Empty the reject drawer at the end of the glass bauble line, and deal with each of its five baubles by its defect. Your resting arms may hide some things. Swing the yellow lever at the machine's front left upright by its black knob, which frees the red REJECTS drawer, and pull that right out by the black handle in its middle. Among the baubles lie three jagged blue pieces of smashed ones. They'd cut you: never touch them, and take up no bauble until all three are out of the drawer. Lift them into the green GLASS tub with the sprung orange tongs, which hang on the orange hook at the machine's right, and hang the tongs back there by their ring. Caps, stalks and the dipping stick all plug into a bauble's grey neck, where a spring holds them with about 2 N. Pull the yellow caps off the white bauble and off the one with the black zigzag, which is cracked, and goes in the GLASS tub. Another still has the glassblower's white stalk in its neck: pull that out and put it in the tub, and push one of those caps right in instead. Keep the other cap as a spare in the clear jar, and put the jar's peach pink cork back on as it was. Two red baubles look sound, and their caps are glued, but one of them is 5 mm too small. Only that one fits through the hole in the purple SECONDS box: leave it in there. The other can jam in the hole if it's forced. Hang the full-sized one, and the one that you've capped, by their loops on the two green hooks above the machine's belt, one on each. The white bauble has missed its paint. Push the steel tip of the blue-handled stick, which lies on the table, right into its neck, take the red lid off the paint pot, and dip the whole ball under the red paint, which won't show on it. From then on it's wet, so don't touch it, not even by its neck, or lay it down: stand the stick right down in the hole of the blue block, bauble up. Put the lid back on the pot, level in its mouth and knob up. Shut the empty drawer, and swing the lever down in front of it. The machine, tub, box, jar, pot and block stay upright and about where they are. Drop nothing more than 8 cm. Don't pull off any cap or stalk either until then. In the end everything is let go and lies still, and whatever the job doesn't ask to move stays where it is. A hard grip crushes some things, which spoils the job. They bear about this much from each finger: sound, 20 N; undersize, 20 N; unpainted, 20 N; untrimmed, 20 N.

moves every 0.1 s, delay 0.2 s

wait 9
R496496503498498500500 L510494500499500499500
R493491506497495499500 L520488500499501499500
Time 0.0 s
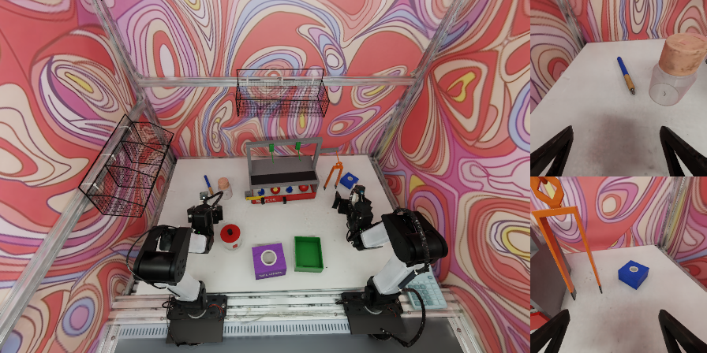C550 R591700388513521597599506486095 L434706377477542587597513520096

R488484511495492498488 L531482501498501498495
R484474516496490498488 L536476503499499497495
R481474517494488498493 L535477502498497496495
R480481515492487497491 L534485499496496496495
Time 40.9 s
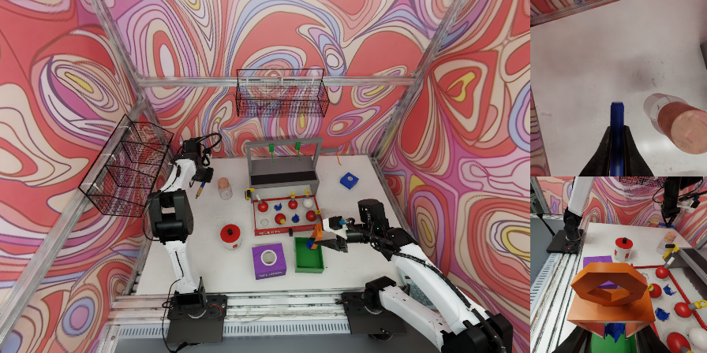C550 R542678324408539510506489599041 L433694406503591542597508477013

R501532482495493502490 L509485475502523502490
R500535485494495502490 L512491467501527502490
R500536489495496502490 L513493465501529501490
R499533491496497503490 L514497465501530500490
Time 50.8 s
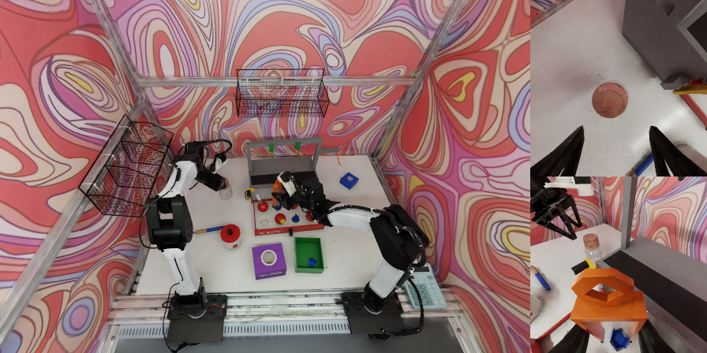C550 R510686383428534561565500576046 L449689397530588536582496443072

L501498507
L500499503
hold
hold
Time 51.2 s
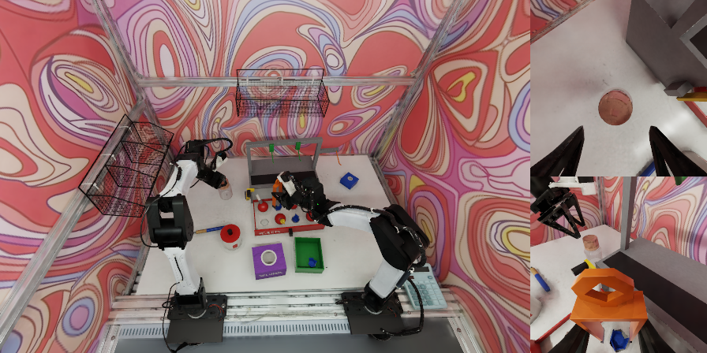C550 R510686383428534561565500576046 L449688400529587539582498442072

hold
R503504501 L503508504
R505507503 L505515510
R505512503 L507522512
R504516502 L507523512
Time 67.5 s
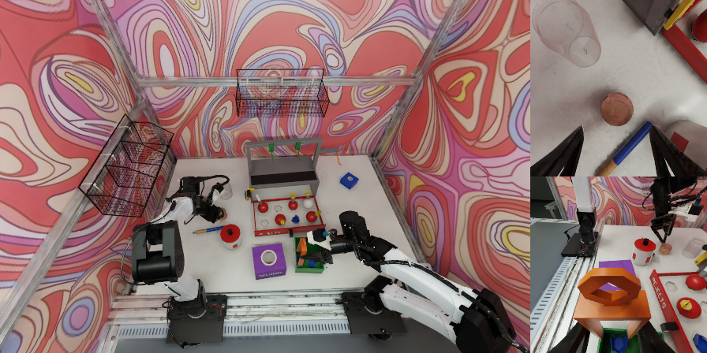C550 R528685318407536500499498600046 L447706371530587538582497442073

R487481509504503502500
R487480510505503503500
R488480510505503503500
R491481510505503503500
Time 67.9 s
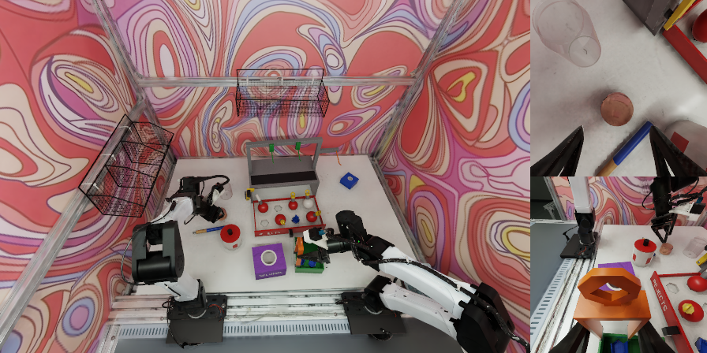C550 R526684318407537500499499600046 L447706371530587539582497442073

R493482509505502503500
R495483509505502503500
R495483508505502503500
R495483508505502503500
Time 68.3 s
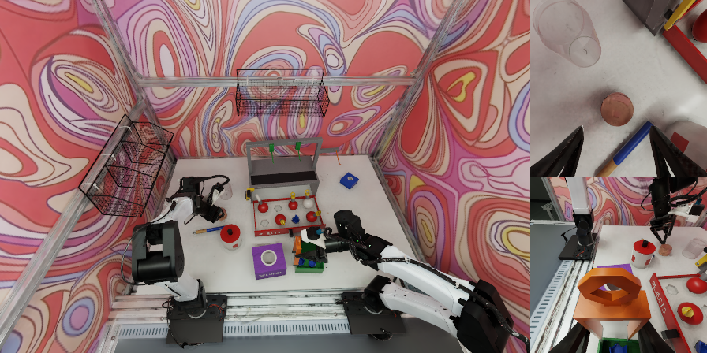C550 R525684318407537501500499600046 L447706371530587539582498442073

R495483508505502503500
R496485506504501503500
R497491504503501502500
R499497501
hold
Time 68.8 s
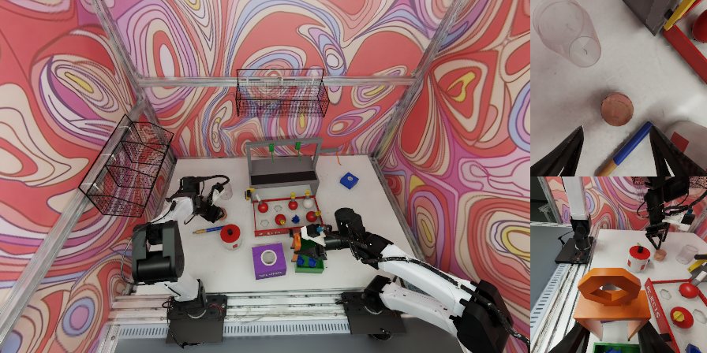C550 R524680320406535503502495600046 L447706371530587539582498442073

hold
hold
R502498509500503500500
R503497518499507500500
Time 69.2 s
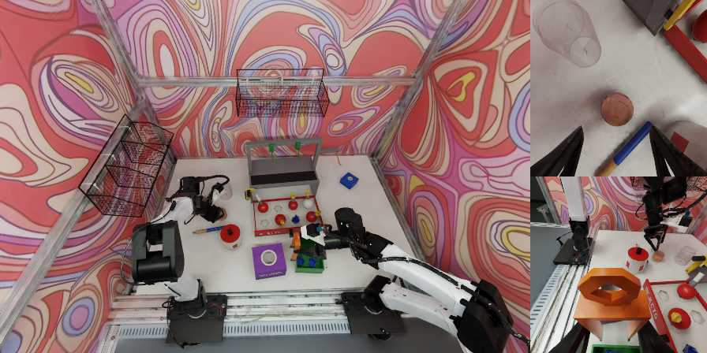C550 R523680321406535504502495600046 L447706371530587539582498442073

R505494532499513500500
R506493543499518500500
R506493540499517500500
R507493542500518500500
R508492545500519500500
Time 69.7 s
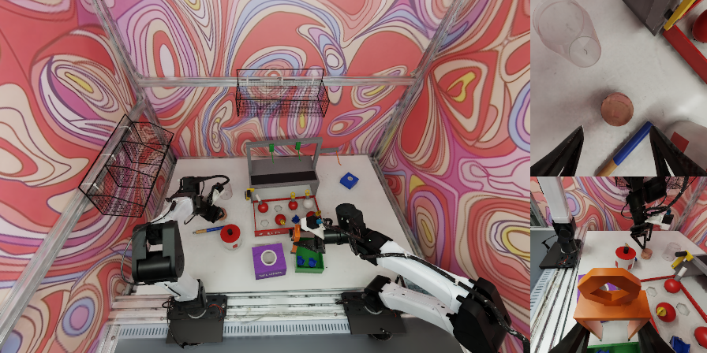C550 R524678330408535516516496599046 L447706371530587539582498442073

R508493542500518500500
R508492545499518501500
R508492546500519501500
R508493543500518501500
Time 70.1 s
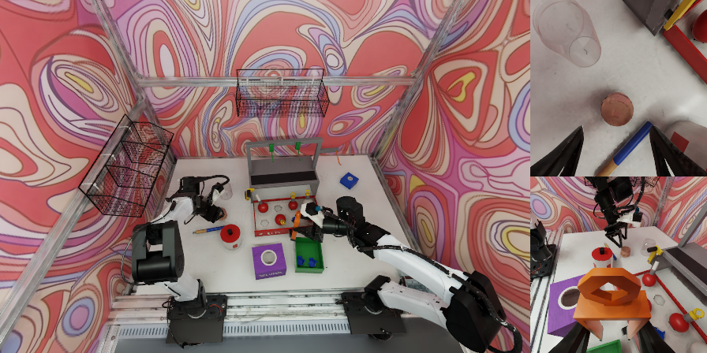C550 R525676340411535529530496595046 L447706371530587539582498442073

R509492544500519501500
R510491547500520501500
R510491544500519501500
R511500544500519500500
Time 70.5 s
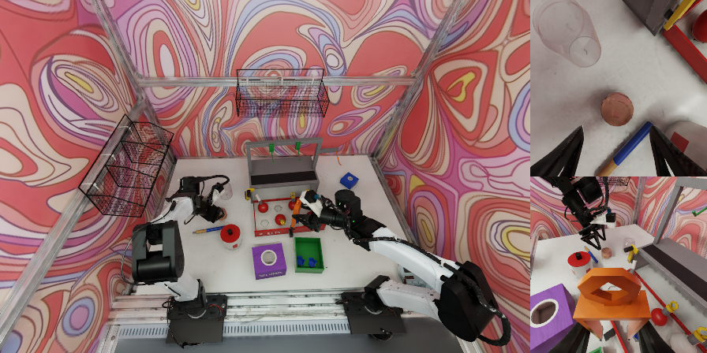C550 R527674352417535544546497589046 L447706371530587539582498442073

R511508540500518500500
R510511533500514500500
R508514522501510501500
R506513513502506501500
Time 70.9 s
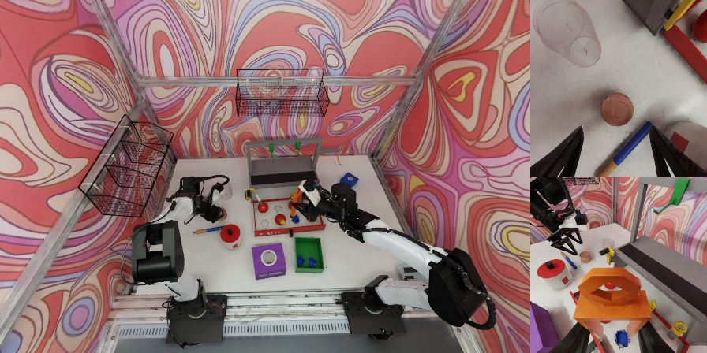C550 R528676365427537557561498579046 L447706371530587539582498442073

R505517508502504501500
R505523505500503500500
R505523503
R505519503
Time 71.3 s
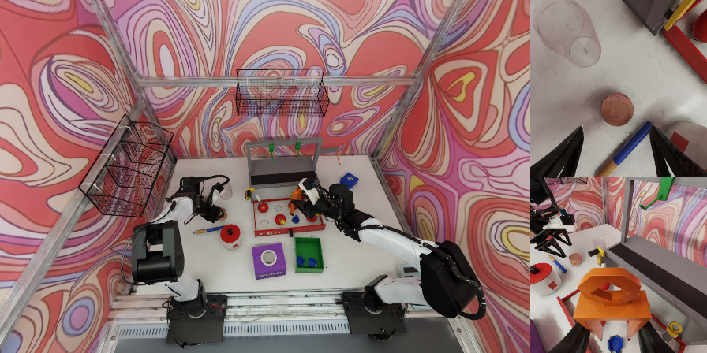C550 R528678368428535561564497577046 L447706371530587539582498442073

R505517502
R505517502
R505519501
R505519501
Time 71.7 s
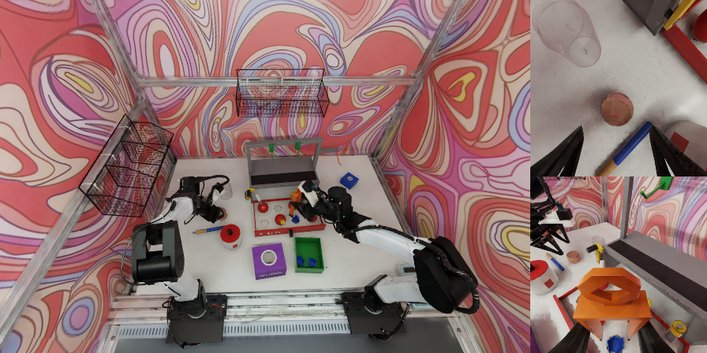C550 R528681368428534561564497577046 L447706371530587539582497442073

R506517501
R505514501
R505511501
R506511501
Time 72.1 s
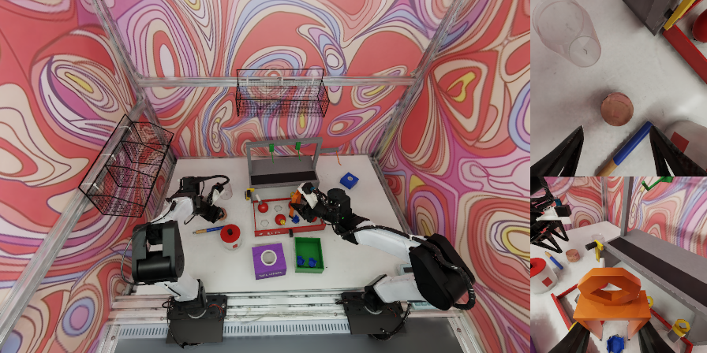C550 R528683368428534561564497577046 L447706371530587539582497442073

R506512501
R506512500498502498500
R505511500
R503507500
